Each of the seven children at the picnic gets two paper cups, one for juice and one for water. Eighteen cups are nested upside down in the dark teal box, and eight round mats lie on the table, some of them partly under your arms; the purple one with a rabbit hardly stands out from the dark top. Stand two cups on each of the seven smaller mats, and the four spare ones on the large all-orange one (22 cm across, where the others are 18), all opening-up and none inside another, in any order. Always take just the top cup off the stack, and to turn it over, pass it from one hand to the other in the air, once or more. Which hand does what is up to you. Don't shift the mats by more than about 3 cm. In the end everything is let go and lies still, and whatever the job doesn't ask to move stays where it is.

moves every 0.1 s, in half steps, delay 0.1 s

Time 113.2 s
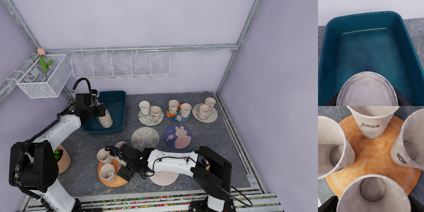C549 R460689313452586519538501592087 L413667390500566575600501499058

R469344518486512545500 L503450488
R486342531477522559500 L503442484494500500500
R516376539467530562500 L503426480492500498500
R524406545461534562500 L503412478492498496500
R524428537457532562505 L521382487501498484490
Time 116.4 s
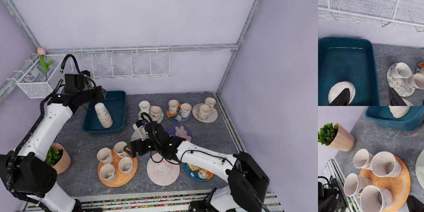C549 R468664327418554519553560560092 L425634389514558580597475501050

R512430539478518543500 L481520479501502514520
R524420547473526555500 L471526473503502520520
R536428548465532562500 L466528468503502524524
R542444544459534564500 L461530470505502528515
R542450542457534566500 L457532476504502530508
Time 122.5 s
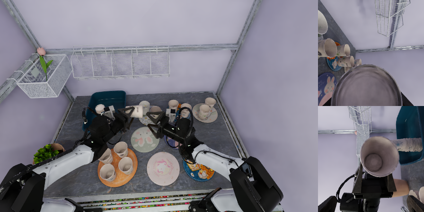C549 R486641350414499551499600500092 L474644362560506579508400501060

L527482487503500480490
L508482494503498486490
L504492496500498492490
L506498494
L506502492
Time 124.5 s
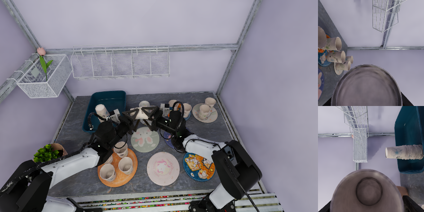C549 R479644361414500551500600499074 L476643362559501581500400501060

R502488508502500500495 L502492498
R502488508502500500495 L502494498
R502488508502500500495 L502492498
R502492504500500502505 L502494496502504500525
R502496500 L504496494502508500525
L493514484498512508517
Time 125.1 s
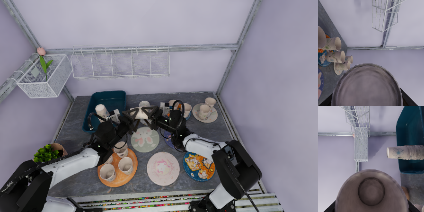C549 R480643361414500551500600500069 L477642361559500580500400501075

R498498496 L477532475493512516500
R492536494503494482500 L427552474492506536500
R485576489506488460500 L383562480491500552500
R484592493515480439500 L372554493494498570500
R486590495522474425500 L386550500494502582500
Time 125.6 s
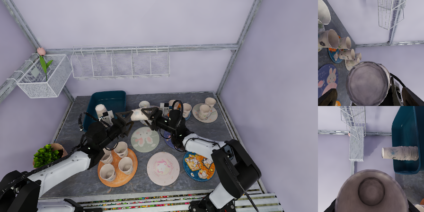C549 R479650362413510548513599503069 L462646358560511579517402501084

R490572497530468419500 L406550505491508590500
R496566498532466414500 L409542511493508594500
R498574496533466410500 L405540511493506596500
R502582492531466407500 L403542509493506598500
R506588492529466405500 L397544511491504600500
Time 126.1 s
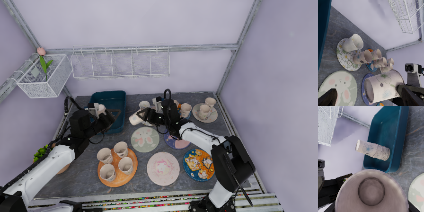C549 R477655365416537540549582528069 L447647362550536579559420499084

R505586490529466403500 L393548517491500600500
R505580488531466401500 L389550520489498602500
R508576490531468401500 L387546522491498602500
R502564496533470410500 L394538531493498596500
R496554502534472416500 L404530535496498588500
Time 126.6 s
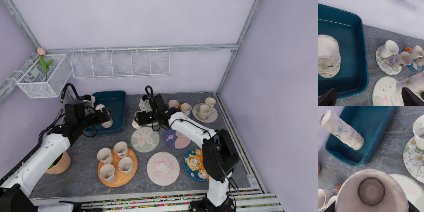C549 R474664368436567538574539555069 L430651368525556579593463496084

R490564499525476433500 L410544543492496570500
R484576497519480445500 L409556549489494554500
R498582492508488460500 L426558542488492535500
R509576488501494472500 L446546535493494524500
R513546489499498484500 L469516522497496514500
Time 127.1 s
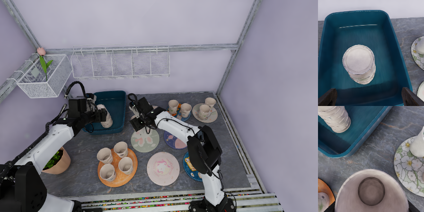C549 R470676369455580541573506569069 L417661376506565575600495497084

R511528489499500490500 L477498515501496510500
R505518490500500494500 L477492511502494508500
R503518490498500494500 L478494507502494506500
R503518490498500494500 L478496505500494506500
R503516490498500494500 L478496505500494506500
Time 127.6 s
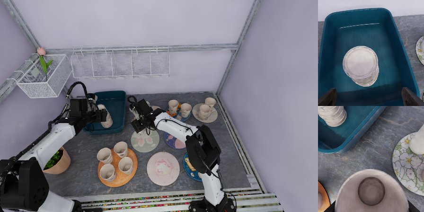C549 R471678369458581541573503569069 L416662378504565576600498496084

R503516488 L482498505500494506500
R501514490 L490504501
R502510494 L494508498
R502504498 L498506498
R502504498 L500504498
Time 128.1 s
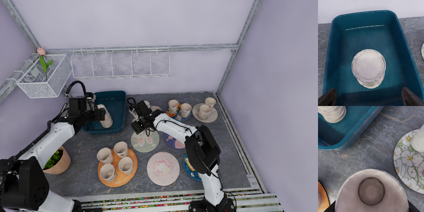C549 R471680368460582541572501569069 L414661379501565576600501499084

R502504498 L500504498
R502504498 L502504498
L502504498
L502502498
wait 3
R496508504500500502500 L503510522502500498500
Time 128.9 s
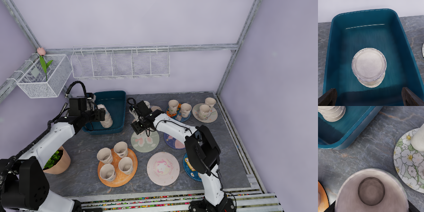C549 R472680368460582541572501569069 L414662379500565576600501499084

R494516508502500504500 L504520546504500498500
R494526508 L505536560
R492528508 L505540564504500498500
R492520510504500504500 L503524552
R490514509 L504508542508500498500
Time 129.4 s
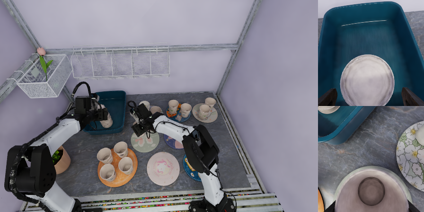C549 R472686367461584539573501569069 L414671386500568573600501499084

R492504510504500504500 L505490528510500499467
R492502508 L505484518508500498467
R496500504502500502519 L504484508506500498482
R500500502500500500519 L504486502504500498491
R504490494496500498512 L504488498502500498491
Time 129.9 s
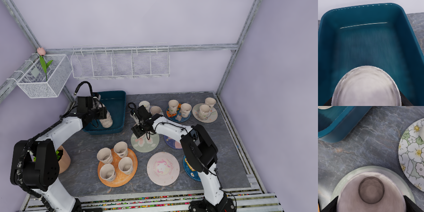C549 R472689367462584539573501569081 L414672389500567574600501499060

R509480488494500496500 L504486496500500498492
R492432496496502508500 L504476492498500500490
R470380508501502524500 L504462492
R467354510500510544500 L504444492498500500490
R480356501493514558500 L503432488496500500490
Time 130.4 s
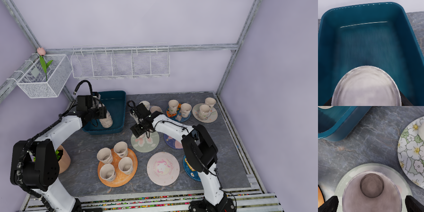C549 R472684367461585537573503568087 L414671389500569572600501499060

R499376488483518565500 L503412486498500498490
R507386488480522571500 L503400484496498496490
R507398490478522573500 L521372489505498484490
R503400490480522575500 L538346496516496471490
R499396488480520577506 L573370482517496449490
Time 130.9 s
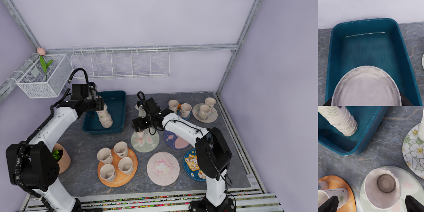C549 R473671364440572533575538554087 L414650391501567574600498501060

R501388488482520577506 L602400463516498429490
R503382490484520579500 L619436448510502414490
R507382490486520579500 L619456446509502404490
R509382488486520579500 L613464452511500398490
R511382489486520579500 L612458456513500397490
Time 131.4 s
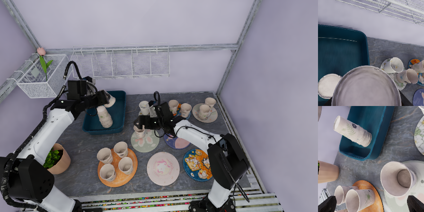C549 R476665360423554534564568535092 L430640385524558578591459502060

R513380489488520579500 L612446458517500395490
R517378489488520577500 L608432457521500393490
R519380487488520577500 L604426455523500393490
R523378487490520578500 L601424453526498391490
R525390483488520573500 L597438449523498397490
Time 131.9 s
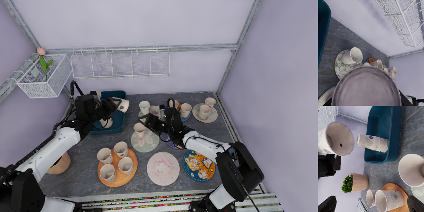C549 R480658356414530541538592513092 L450642376548535581553416504060

R527400483488520572500 L591450447519498401490
R527406479491516560500 L589468444512498419490
R527412475493514552500 L591480445509500434490
R527406479502510540500 L576482456508502454490
R523404481508506530500 L554488467506502470490
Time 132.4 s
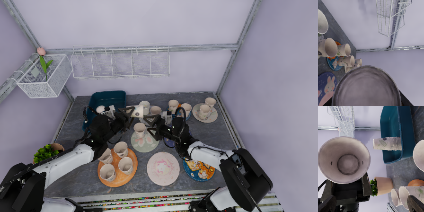C549 R484652351413510549509599495092 L474644363561507579509400502060

R515416487511504523500 L521480483505498480490
R510436493511502517500 L502480492505496486490
R508452494509502512500 L496488494504496492490
R506460496509502510500 L498492494502498494490
R506460496509502510500 L500494492502500494490
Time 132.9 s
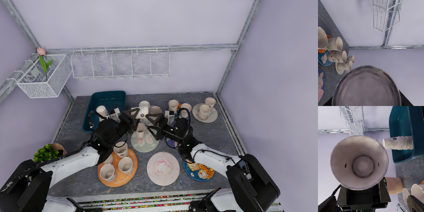C549 R485647350413505550503600495092 L477642363559502581503400501060

R506458496509502510500 L501496490502502494490
R504462496510502508500 L501498490
R504470496508500506500 L500498494
R502484498 L502494496
L502492496
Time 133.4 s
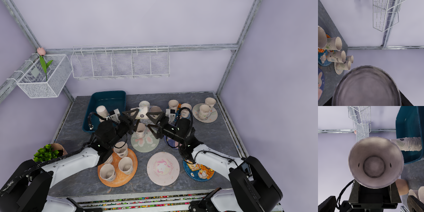C549 R486641349414499551499600500092 L476642362559501581500400501060

L502496496
hold
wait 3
R479504523
R460504546500500498500
R456504568
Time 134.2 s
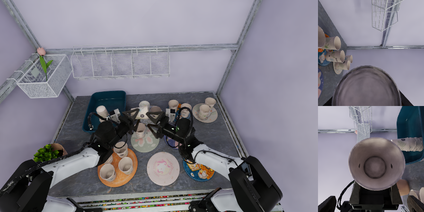C549 R485641351414499551498600500092 L477642362560500580500400500060

R462502574500502498500
R479498557
R490496544
R499500528502502498471
R499506520500502498472
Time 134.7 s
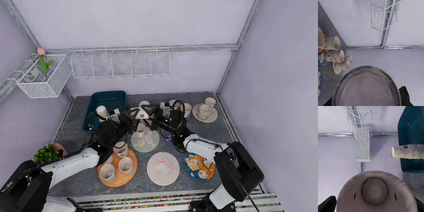C549 R480641361414499551499600500086 L477642361560500580500400500060

R497508514500500498485
R497504512502500498495 L500506502
R497504512502500498495 L500506502
R497504512502500498495 L500506502
R498506508502502498505 L502506498498502502526
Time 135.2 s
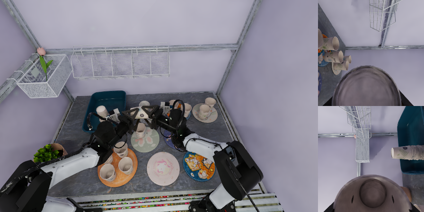C549 R480641362414499551499600499069 L476641362559499581499400499060

R500508500 L504506496498506502526
R500506498 L495520484495510510517
R502502498 L481534473495514516500
R503540482505494478500 L433550473494510536500
R506576466508488458500 L389558482493504550500
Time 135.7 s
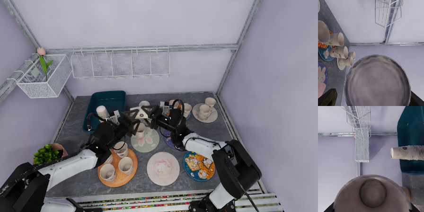C549 R479642362414500551500600501069 L474645358563506577506400503084

R512592457515480439500 L378548496497502566500
R521590451522476425500 L394544503498506578500
R526570453530470419500 L414544508498510588500
R526554457534466416500 L417534514499512592500
R524546463536464414500 L413528516499512594500
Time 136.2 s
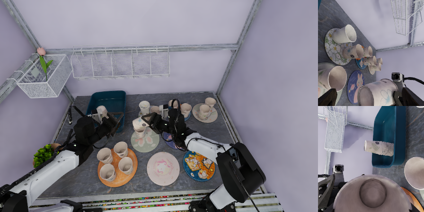C549 R482656358414527543535593513069 L452650360554529579542409504084

R526550465537464412500 L409528517499510594500
R528560465535466408500 L407530521499508596500
R530564469535468406500 L403538525497506598500
R525568471533468406500 L398542531497502600500
R527576475531468403500 L394536535497500600500
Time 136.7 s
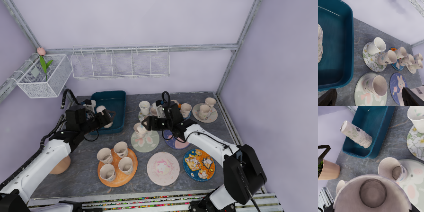C549 R485659356426555539568559545069 L436652364536552578583444499084

R519574483531472407500 L402528543501502592500
R511562489532472416500 L409522549504502586500
R505568484526476431500 L415536558501500568500
R505580480519480445500 L419550564497498552500
R515584479508490460500 L435546559496496532500
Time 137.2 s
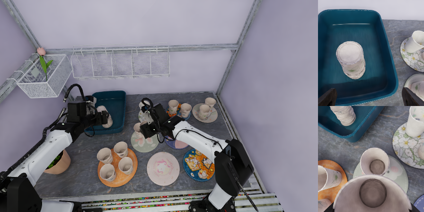C549 R483669355449576541574513566069 L421659371510564576599489497084

R521584477499494472500 L455534552499496520500
R521560483497498482500 L476504539505498512500
R513536489499500488500 L484486531510498508500
R506518492500500492500 L487482525510498507500
R507516490498500494500 L487484523508496504500
